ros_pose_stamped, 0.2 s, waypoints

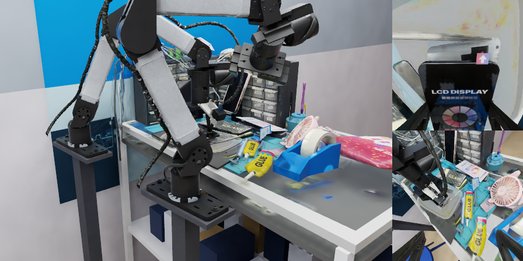R 251 -218 241, 55 58 -60, 58 -78 -22, 92. L 309 30 36, 2 1 -100, -98 18 -2, 72. Camera -499 -768 405, 67 68 -31, 71 -70 0
right_pose: {position: {x: 0.2512, y: -0.2180, z: 0.2413}, orientation: {x: -0.864, y: -0.233, z: -0.381, w: 0.231}}
right_gripper: {position: 0.0921}
left_pose: {position: {x: 0.3091, y: 0.0299, z: 0.0359}, orientation: {x: -0.642, y: 0.767, z: -0.002, w: 0.010}}
left_gripper: {position: 0.0725}

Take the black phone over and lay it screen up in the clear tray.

right_pose: {position: {x: 0.2510, y: -0.2180, z: 0.2416}, orientation: {x: -0.865, y: -0.233, z: -0.380, w: 0.231}}
right_gripper: {position: 0.0929}
left_pose: {position: {x: 0.3083, y: 0.0299, z: 0.0352}, orientation: {x: -0.642, y: 0.766, z: 0.000, w: 0.008}}
left_gripper: {position: 0.0612}
